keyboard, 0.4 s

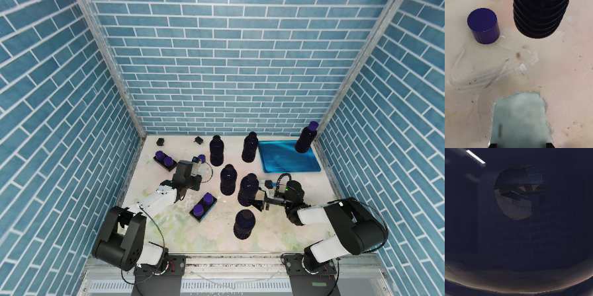R 139 751 373, -95 13 27, 27 0 96, 74. L -113 785 468, 25 73 64, 94 -3 -34, 34. Camera 882, 1 76 65, 100 -2 0

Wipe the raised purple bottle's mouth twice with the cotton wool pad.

R> x39 L> a16 f50 w21 e1 l1 x34
